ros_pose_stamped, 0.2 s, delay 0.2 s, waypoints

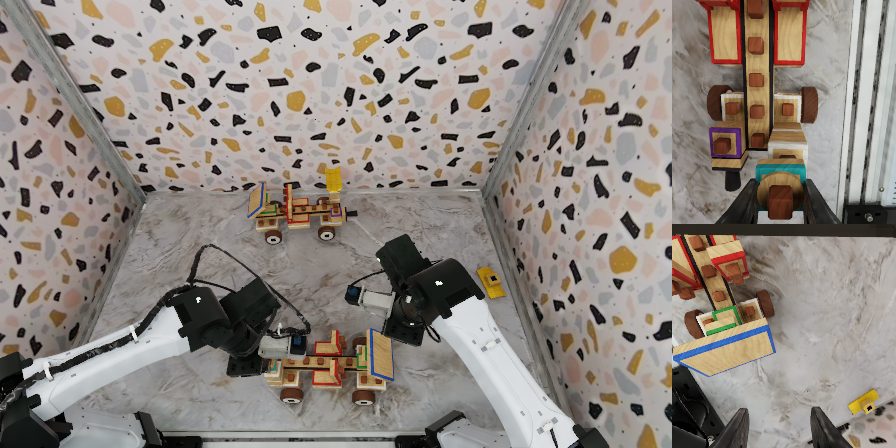R 194 -206 224, 24 11 -97, 93 -31 19, 45. L 145 58 151, 1 -25 -97, -100 1 -1, 30. Camera -118 -107 907, 63 2 -77, 0 -100 -3
right_pose: {position: {x: 0.1936, y: -0.2060, z: 0.2237}, orientation: {x: 0.798, y: 0.588, z: 0.129, w: 0.026}}
right_gripper: {position: 0.0449}
left_pose: {position: {x: 0.1450, y: 0.0575, z: 0.1509}, orientation: {x: 0.696, y: -0.707, z: 0.091, w: 0.084}}
left_gripper: {position: 0.0302}

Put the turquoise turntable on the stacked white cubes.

right_pose: {position: {x: 0.1937, y: -0.2056, z: 0.2247}, orientation: {x: 0.798, y: 0.588, z: 0.131, w: 0.027}}
right_gripper: {position: 0.0455}
left_pose: {position: {x: 0.1412, y: 0.0521, z: 0.1576}, orientation: {x: 0.688, y: -0.712, z: 0.101, w: 0.095}}
left_gripper: {position: 0.0000}
